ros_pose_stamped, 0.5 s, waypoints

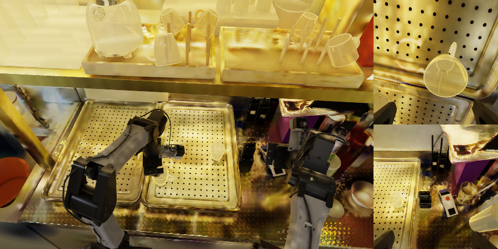R 274 -280 345, 83 -3 -56, -3 -100 0, 92. L 304 141 163, 13 -5 -99, -97 -19 -12, 92. Camera -184 -6 940, 67 4 -74, 7 -100 1
right_pose: {position: {x: 0.2741, y: -0.2798, z: 0.3447}, orientation: {x: 0.882, y: -0.016, z: 0.471, w: 0.007}}
right_gripper: {position: 0.0920}
left_pose: {position: {x: 0.3037, y: 0.1414, z: 0.1631}, orientation: {x: -0.768, y: 0.636, z: -0.068, w: 0.021}}
left_gripper: {position: 0.0920}

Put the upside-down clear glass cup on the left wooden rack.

left_pose: {position: {x: 0.2923, y: 0.1326, z: 0.1531}, orientation: {x: -0.707, y: 0.707, z: 0.007, w: -0.004}}
